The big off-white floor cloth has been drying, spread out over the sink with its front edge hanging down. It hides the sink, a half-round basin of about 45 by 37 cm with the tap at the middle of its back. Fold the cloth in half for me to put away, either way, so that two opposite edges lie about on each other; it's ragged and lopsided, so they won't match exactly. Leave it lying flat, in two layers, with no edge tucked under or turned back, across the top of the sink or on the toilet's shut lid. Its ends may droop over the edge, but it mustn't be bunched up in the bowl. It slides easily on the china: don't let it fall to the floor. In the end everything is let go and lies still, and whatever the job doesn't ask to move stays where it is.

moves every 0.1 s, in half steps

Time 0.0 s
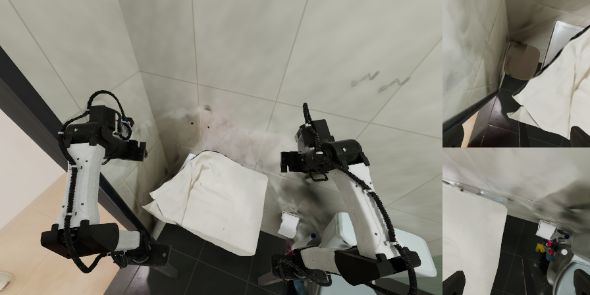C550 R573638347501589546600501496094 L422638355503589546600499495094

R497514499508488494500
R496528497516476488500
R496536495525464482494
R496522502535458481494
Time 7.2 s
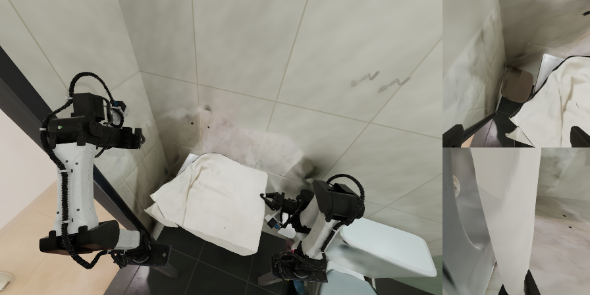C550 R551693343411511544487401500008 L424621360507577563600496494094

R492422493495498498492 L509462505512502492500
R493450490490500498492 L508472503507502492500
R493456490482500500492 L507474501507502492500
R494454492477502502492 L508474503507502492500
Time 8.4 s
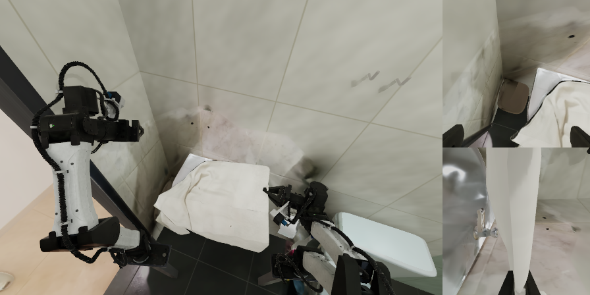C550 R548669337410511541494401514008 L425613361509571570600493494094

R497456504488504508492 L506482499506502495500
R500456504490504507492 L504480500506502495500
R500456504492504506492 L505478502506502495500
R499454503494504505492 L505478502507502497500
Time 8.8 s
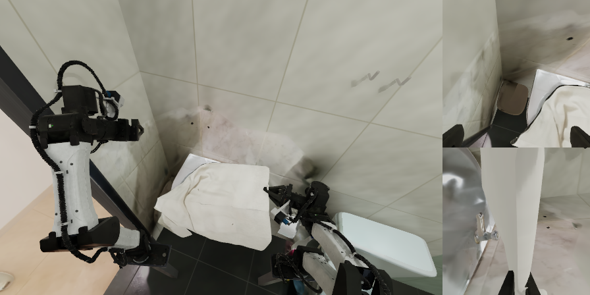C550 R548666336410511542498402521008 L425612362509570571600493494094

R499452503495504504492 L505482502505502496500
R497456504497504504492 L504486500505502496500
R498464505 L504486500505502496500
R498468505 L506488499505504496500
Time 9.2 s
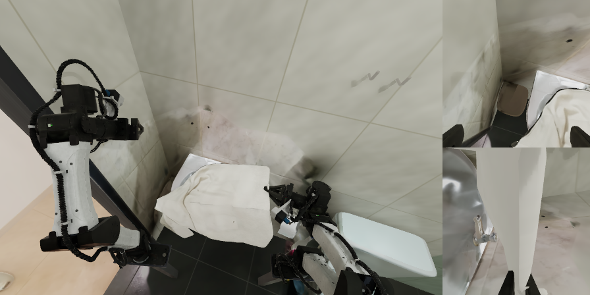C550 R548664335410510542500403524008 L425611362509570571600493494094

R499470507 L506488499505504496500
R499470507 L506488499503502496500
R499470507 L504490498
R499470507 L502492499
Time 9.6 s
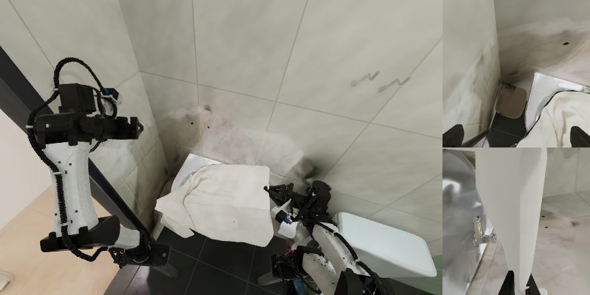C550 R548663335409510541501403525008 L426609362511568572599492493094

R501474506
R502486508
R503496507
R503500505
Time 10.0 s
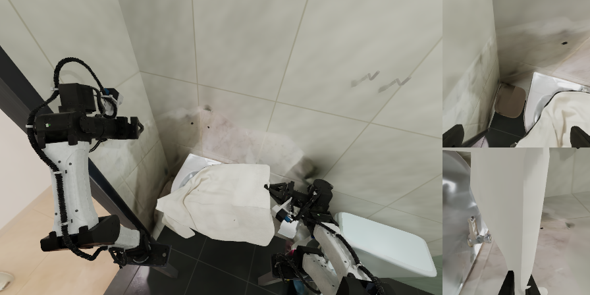C550 R548660336410509542501403523008 L426609362511568572599491493094

R503502505
R502500504
hold
hold
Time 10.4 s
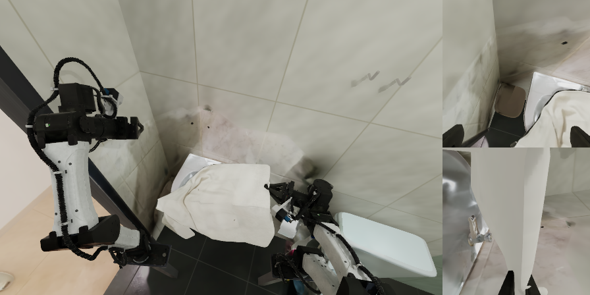C550 R548660336410510542501403524008 L426609362511569572599491493094

hold
hold
hold
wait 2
R498466496494500512492
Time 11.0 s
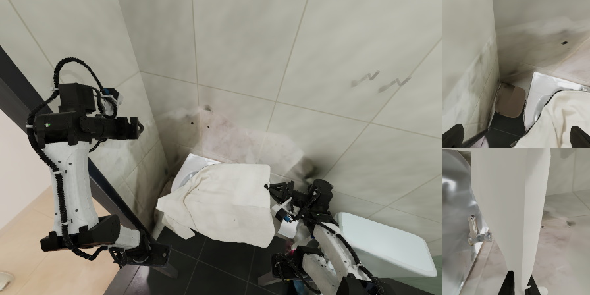C550 R548660336410510543501403525008 L426609362511569572599491493094

R497434493489502523492
R497412488481502531492
R495404485479500534492
R495420485469498532492
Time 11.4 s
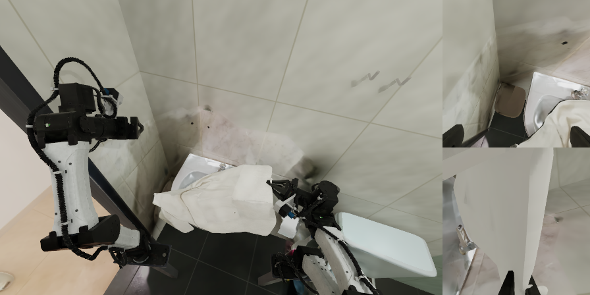C550 R548650335411502545514407533008 L426609362511569572599491493094

R492438484461496530492
R492452484456494528492
R493462481453494527492
R494470483448494527492
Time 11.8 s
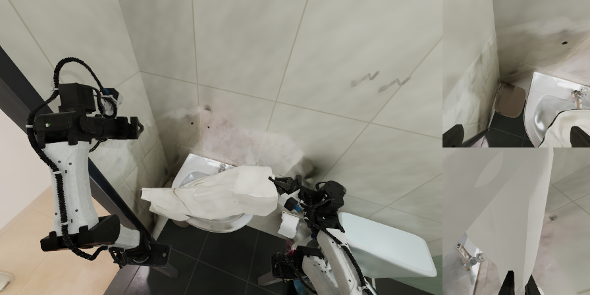C550 R547642334410498544524414546008 L426609362511569572599491493094

R493474481446494526492
R493484486458494520492
R494494487472494511492
R496504491481494507492
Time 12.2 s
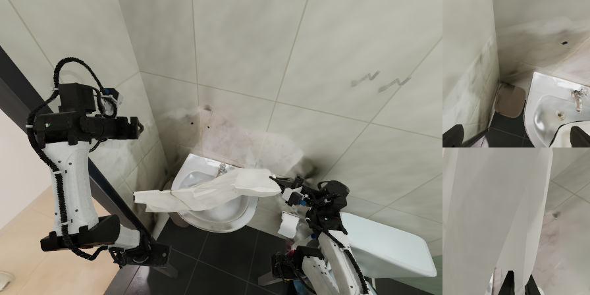C550 R547639333410498544532427561008 L426609362511569572599491493094

R497504493488496503492
R497502493493496503492
R497500493495496503492
R497500493496496502492
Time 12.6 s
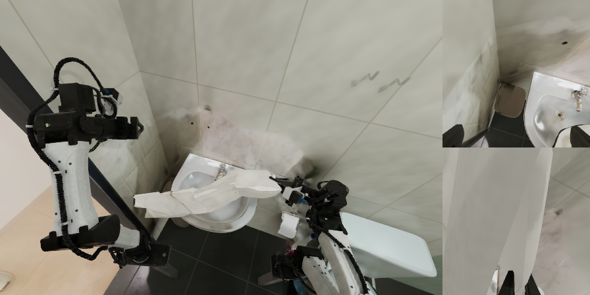C550 R547639333410498544532430564008 L426609362511569572599491493094

R497500493
R497500495
R498502496
hold
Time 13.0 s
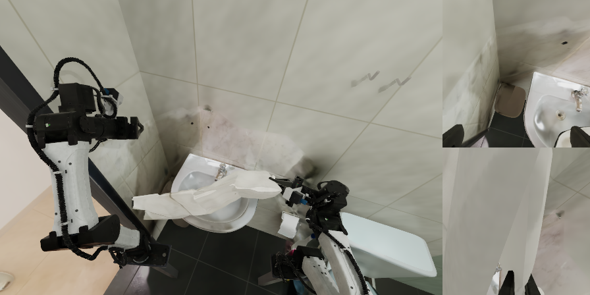C550 R547639332409498542532431565008 L426609362511569572599491493094

hold
hold
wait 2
R499506494485504505492
R496508486469506508492
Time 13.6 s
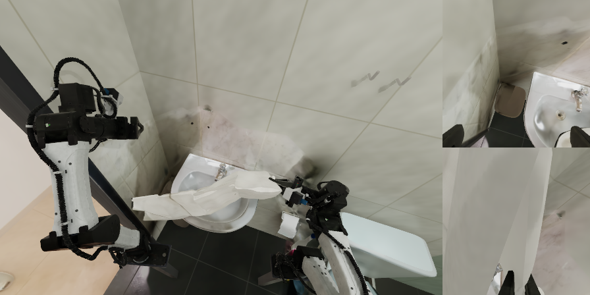C550 R546639331409498542532432566008 L426609362511569572599491493094

R495512480455510512492
R497516484447514514492
R500518491441518515492
R503520496439520516492
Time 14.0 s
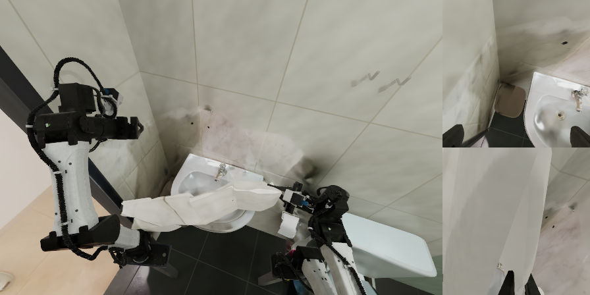C550 R544640325410502543536449578008 L426609362511569572599491493094

R503520496437522517492
R502522495436522515492
R504522494438522514492
R506522493441522515492
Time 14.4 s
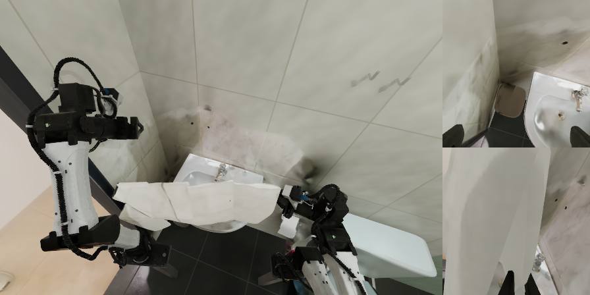C550 R543642322412509547544476586008 L426609362511569572599491493094

R506524493441522515492
R503524492442520514492
R503520492444516513492
R505518491447512514492
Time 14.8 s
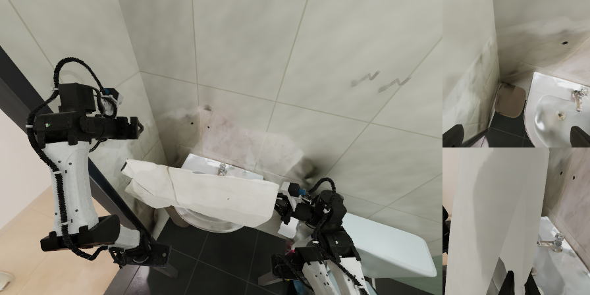C550 R543647320415518549550505586008 L426609362511569572599491493094

R505518491447508514492
R501518488450502515492
R498518487450498515492
R496520486450496517492
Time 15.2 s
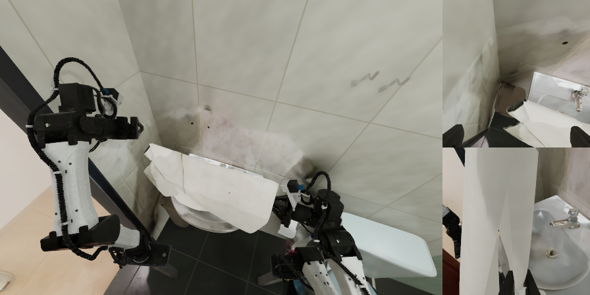C550 R543652318415526545552532579008 L426609362511569572599491493094

R495520485451494519492
R494516483454492520492
R494504487470492516492
R492508484469490515492
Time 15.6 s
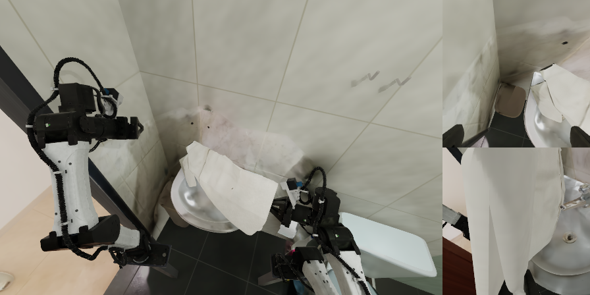C550 R543655317413529540549552570008 L426609362511569572599491493094

R492514484468490513492
R494518483465490514492
R494518483470492512492
R493522481468492511492
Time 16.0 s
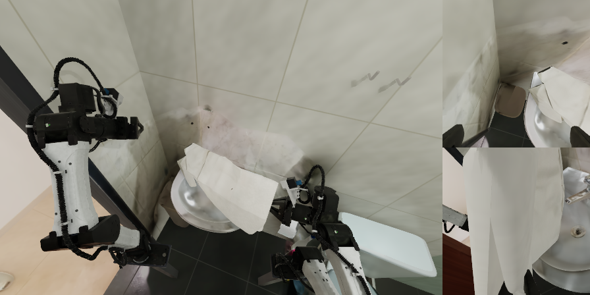C550 R544656317412529537547560565008 L426609362511569572599491493094

R492526479464492513492
R492530477459490513492
R493532477458490513492
R493528477463490511492
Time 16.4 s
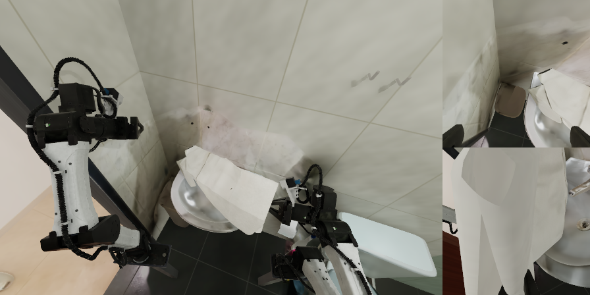C550 R543657317411530534545567560008 L426609362511569572599491493094

R493522477471492509492
R492516477477492508492
R492512479482492509492
R493512481484492508492
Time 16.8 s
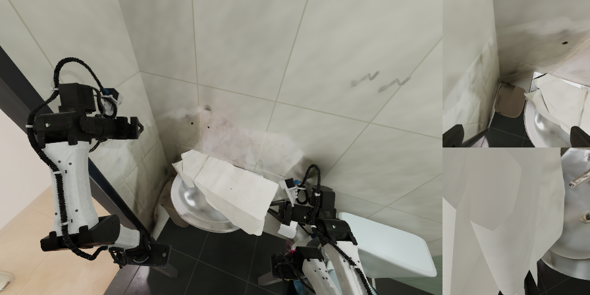C550 R543659316411531532544571554008 L426609362511569572599491493094

R493510481486490509492
R493506486493492508492
R494502492498494505492
R496500497504496503492
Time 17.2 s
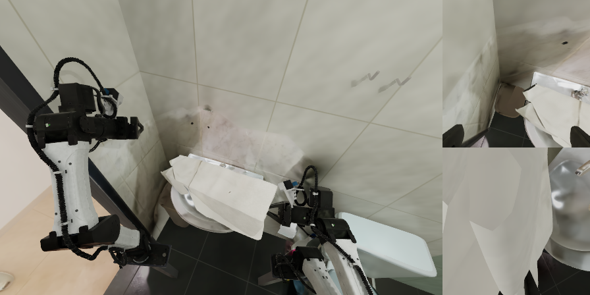C550 R543660314409531528541576550008 L426609362511569572599491493094

R497500499505496502492
R498498501505498502492
hold
R501498502506500499492
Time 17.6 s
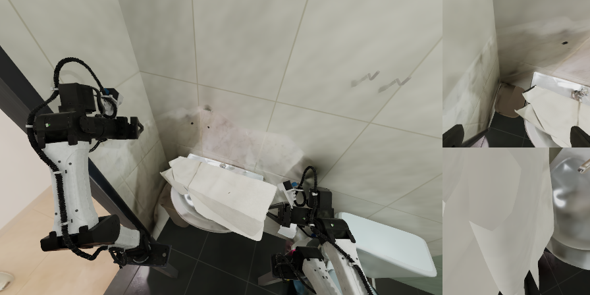C550 R542661313408530526540577550008 L426609362511569572599491493094

R500496504506500499492
R500496504506500499492
R502496504506500499492
R501496502
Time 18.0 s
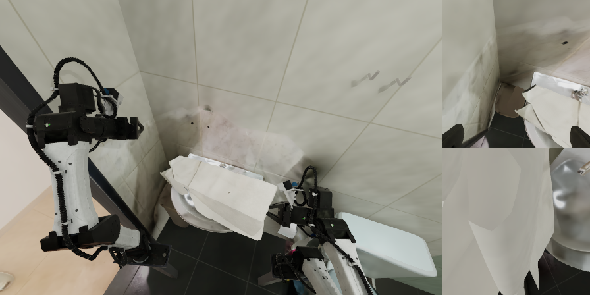C550 R542661314408530527540576551008 L426609362511569572599491493094

hold
hold
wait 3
R496470500500498504492
R491442500499494507492
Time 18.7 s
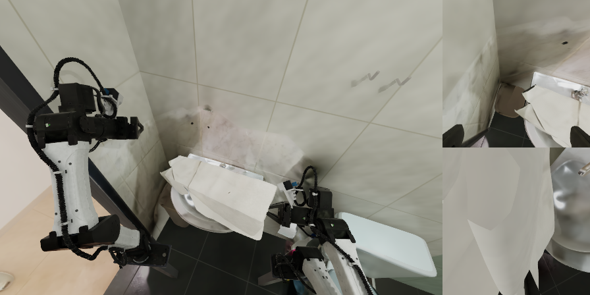C550 R542660314408529527539576552008 L426609362511569572599491493094

R487416500499492512492
R481398498498490514492
R478406491490490516492
R476414487486490518492
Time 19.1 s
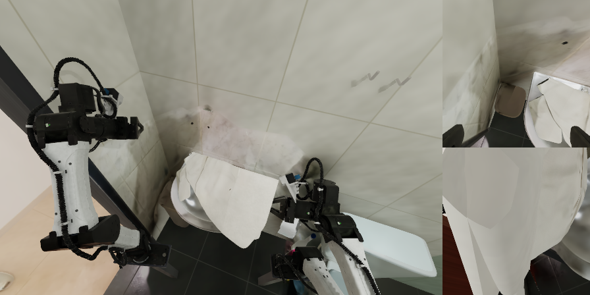C550 R539646312405522522531576558008 L426609362511569572599491493094

R474432483481486516492
R475450481477484513492
R478464482476484509492
R482476484477486507492
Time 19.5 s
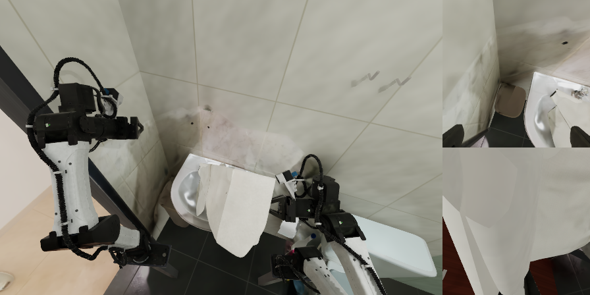C550 R536639308402516510519582554008 L426609362511569572599491493094

R486480489482490504492
R488484488484492503492
R488486488482492504492
R487490486482492504492
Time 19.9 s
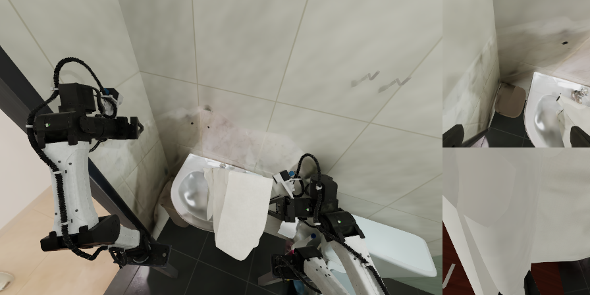C550 R534638306401515505515583554008 L426609362511569572599491493094

R486492484479490503492
R489498485479492503492
R493502490479496501492
R497504493478498500492
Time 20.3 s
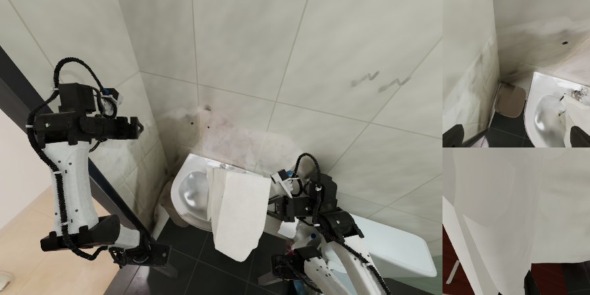C550 R532636305401513501512583554009 L426609362511569572599491493094

R498506492478498500492
R498508492478498500492
R498508492479498499492
R498508492479498499492
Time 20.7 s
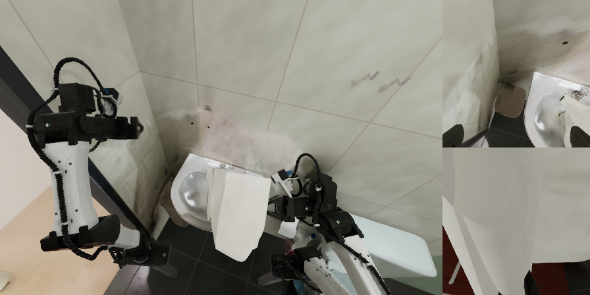C550 R532636305401513501511584553009 L426609362511569572599491493094

R499508494482500500492
R499508494484500499492
R500508496487500500492
R500508496490500498492
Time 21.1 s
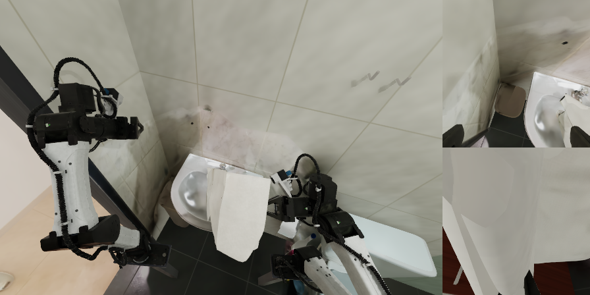C550 R532636305401513500511586550009 L426609362511569572599491493094

R501508497491500500492
R499506498493500499492
R499506498
R500504500
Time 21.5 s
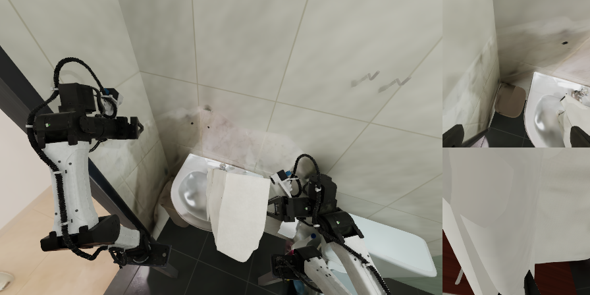C550 R532636304401512500511587549009 L426609362511569572599491493094

R500504500
R500504500
R500504500
R500504500
R500504500
R500504500
R500504500
R500504500
hold
R497488495508494489492
R494470487519488480492
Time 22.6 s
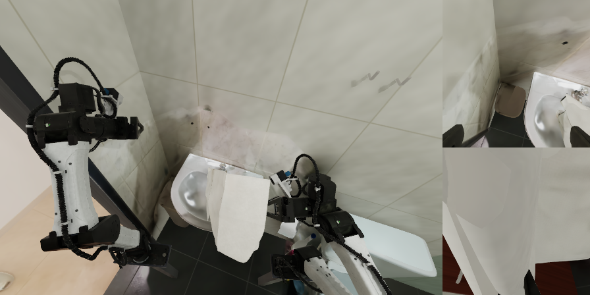C550 R532636304401515498512587548009 L426609362511569572599491493094

R492456484530482470492
R495454480540480468492
R503460474549480468492
R509468476554482470492
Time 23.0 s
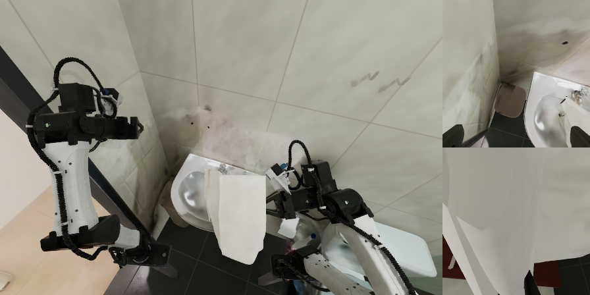C550 R530629301405530490519579558009 L426609362511569572599491493094

R516476482562484473492
R518482491568486476492
R522486500575488480492
R521484508580488482492
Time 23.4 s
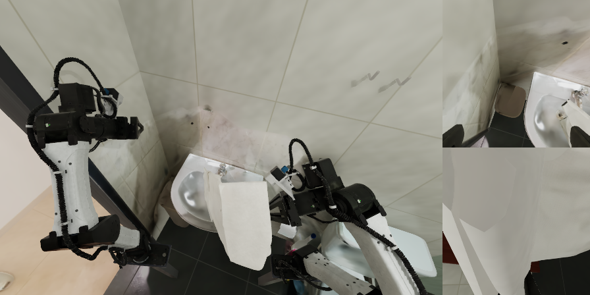C550 R532627296410542489523567570009 L426609362511569572599491493094

R517484516572490488492
R516482524577490490492
R514480529584490491492
R514474533596490492492
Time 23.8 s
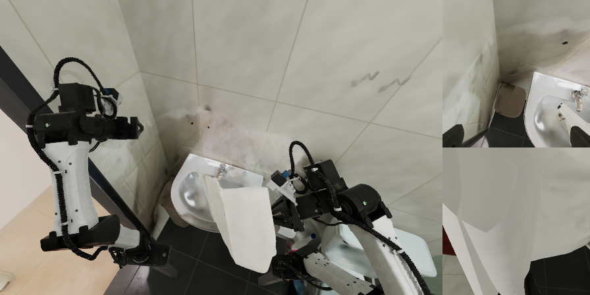C550 R534629294414551490525557579009 L426609362511569572599491493094

R512470539604490495492
R512464543610492499492
R509460551614492503492
R501458559602494505492
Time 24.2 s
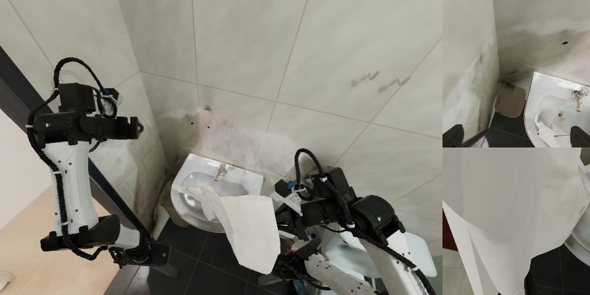C550 R537631291417555498523537590009 L426609362511569572599491493094

R495458564587496505492
R491454564575496509492
R491454564568498508492
R490454562566498509492
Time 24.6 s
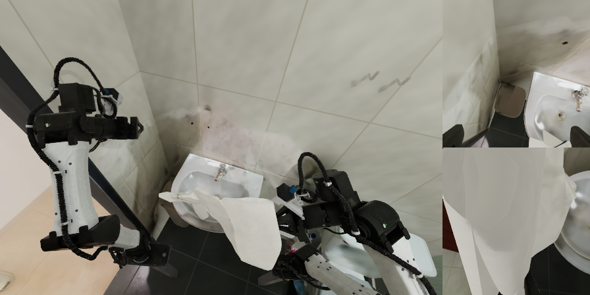C550 R538631292417556502522529593009 L426609362511569572599491493094

R489454561564498509492
R489452556561498511492
R487452548554496512492
R488454541548496513492
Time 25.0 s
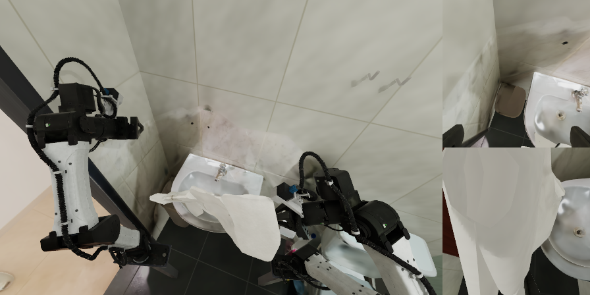C550 R538630296418556508522518596009 L426609362511569572599491493094

R487456533539496512492
R488462526529498510492
R490468520520500510492
R492478515512500507492
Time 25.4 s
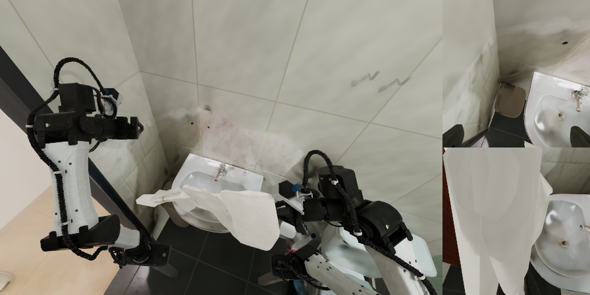C550 R537626299416552514521506598009 L426609362511569572599491493094

R495486509507500506492
R497492504
R498496501
hold
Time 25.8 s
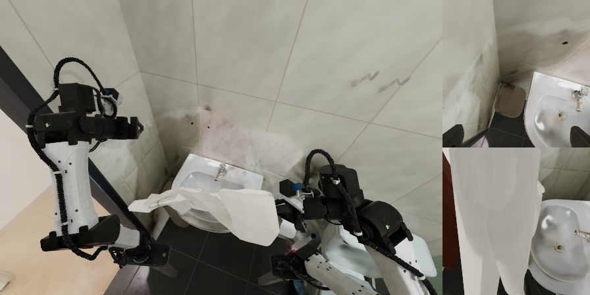C550 R536625300415551516520503598009 L426609362511569572599491493094

hold
hold
R500502496
R500500496
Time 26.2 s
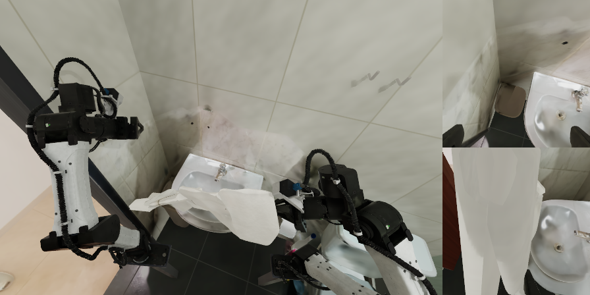C550 R536625300415550516520503598009 L426609362511569572599491493094

R498502496
hold
hold
hold
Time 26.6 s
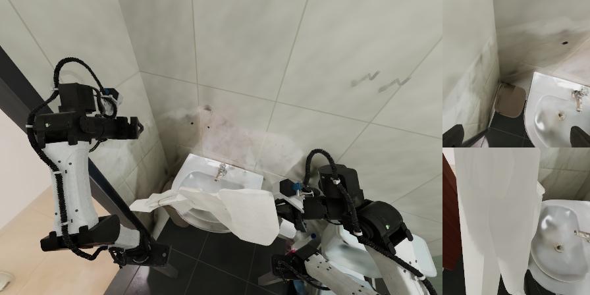C550 R536625300415550516521504598009 L426609362511569572599491493094

hold
hold
hold
hold
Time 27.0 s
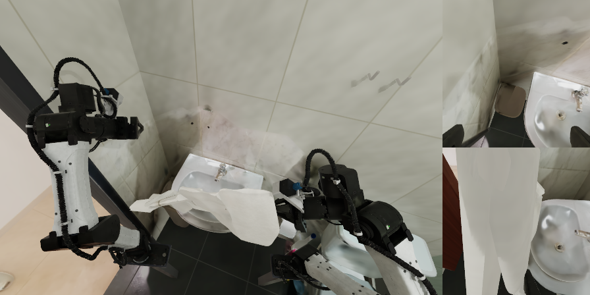C550 R536625300415550516521504598009 L426609362511569572599491493094

hold
hold
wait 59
R477496493494488505492
R456492486486476513492
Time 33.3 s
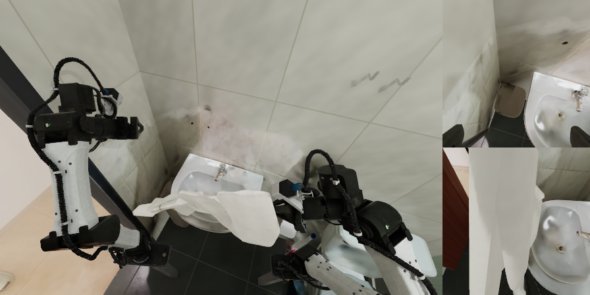C550 R535625299414549513517505598009 L426609362511569572599491493094

R442506485483470519492
R439520493480470518492
R454520502482480513492
R469518504489488510492
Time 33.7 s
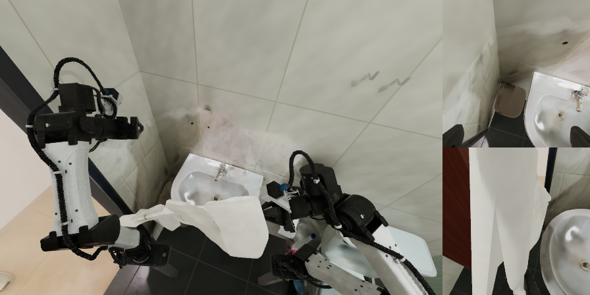C550 R527629297410544497503514599009 L426609362511569572599491493094

R482518504495494509492
R486524504496494506492
R492522502498496505492
R495512498501496506492
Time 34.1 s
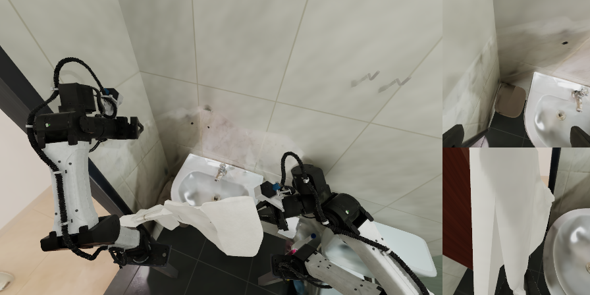C550 R525634298410543493501517599009 L426609362511569572599491493094

R496508497501496506492
R496508497
R496510497
R497512499
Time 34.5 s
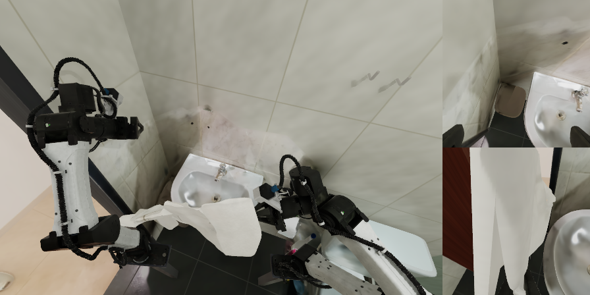C550 R525637298409542493500517599009 L426609362511569572599491493094

R498506496
hold
R498496496
R500494496
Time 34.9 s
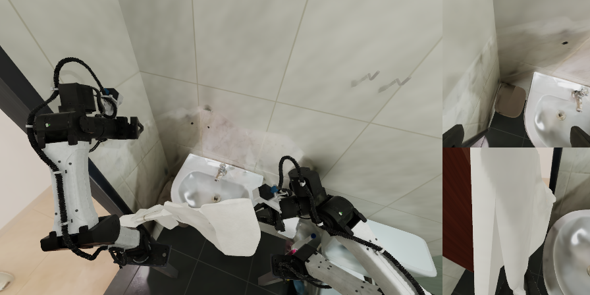C550 R524637299409541493499516599009 L426609362511569572599491493094

R500496496
R500498496
R500498496
hold
